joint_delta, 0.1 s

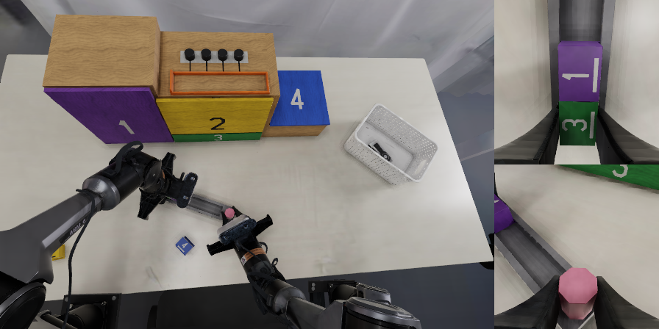R joints 77 111 -27 60 -48 -12, 221 -25 40, 76 32 -57, 40 -92 1, 24. L joints -28 108 -60 -1 47 85, 290 145 33, 1 1 -100, -93 37 -1, 26. Camera 150 -6 707, 29 -10 -95, -5 -99 9

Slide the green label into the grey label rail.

R499499499506509491476 L481501498497501479474
